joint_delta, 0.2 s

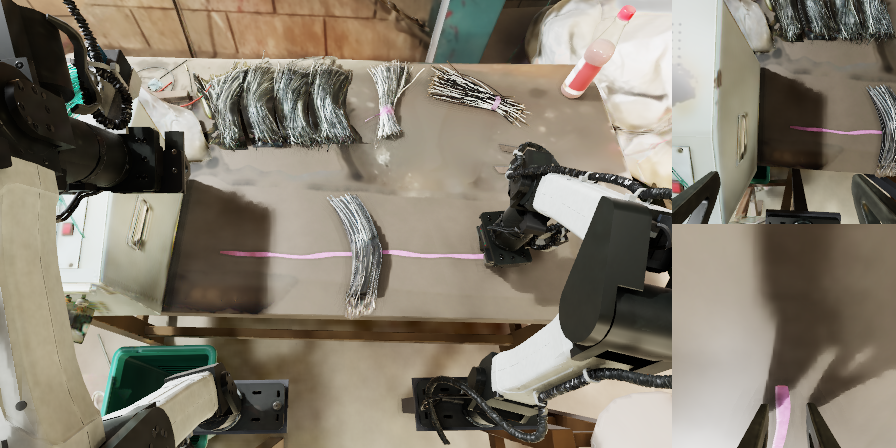R joints -14 99 53 -45 0 71, 261 -277 13, -2 1 -100, -100 -8 2, 27. L joints 14 76 97 -84 5 12, 268 260 315, 46 1 -89, 1 -100 -1, 94. Camera -4 25 715, 43 -1 -90, -1 -100 0

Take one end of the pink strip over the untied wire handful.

R499501499506502495499
